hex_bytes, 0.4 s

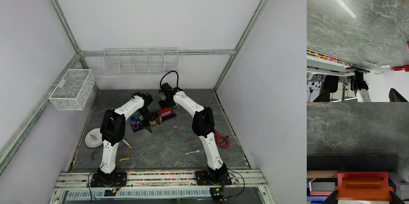R 100 772 592, -12 95 30, 92 -1 40, 65. L 17 739 391, 48 77 -41, 63 2 78, 78. Camera 871, 1 77 64, 100 -1 0

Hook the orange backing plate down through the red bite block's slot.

8C87F07FE81A83E7FB6A080080080080080080029C
